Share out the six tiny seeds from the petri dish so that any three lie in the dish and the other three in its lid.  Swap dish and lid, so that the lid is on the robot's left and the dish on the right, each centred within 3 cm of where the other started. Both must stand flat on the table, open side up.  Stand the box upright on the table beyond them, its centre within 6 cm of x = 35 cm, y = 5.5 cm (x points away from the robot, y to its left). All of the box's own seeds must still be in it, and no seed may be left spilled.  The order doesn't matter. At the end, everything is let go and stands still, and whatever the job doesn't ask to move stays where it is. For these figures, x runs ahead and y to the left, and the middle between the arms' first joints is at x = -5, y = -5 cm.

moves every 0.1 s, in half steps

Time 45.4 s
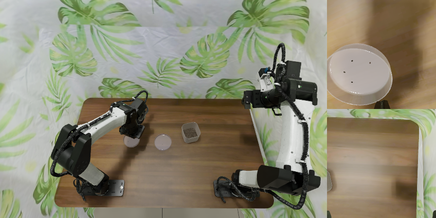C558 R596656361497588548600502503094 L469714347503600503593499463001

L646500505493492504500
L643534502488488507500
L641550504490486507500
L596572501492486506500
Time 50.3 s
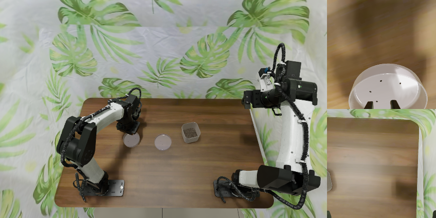C558 R596656361497588548600502503094 L458721354501600500594499466016

hold
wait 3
L499516498498492501500
L499528498498484501500
L501538498498482501500
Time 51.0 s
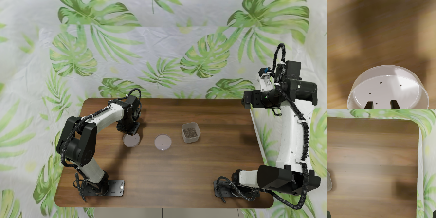C558 R596656361497588548600502503094 L458723353501600500595499468016

L500544500498482501500
L501544502498486501500
L501540502498490501500
L501532502498492501500
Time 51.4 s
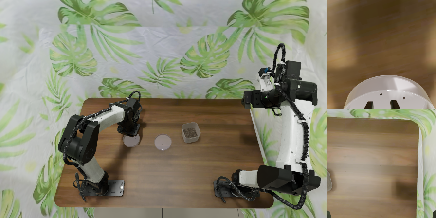C558 R596656361497588548600502503094 L458727353501600500596499473016

L501528502498494501500
L500524500498496501500
L499520498496496501500
L499518498496496501500
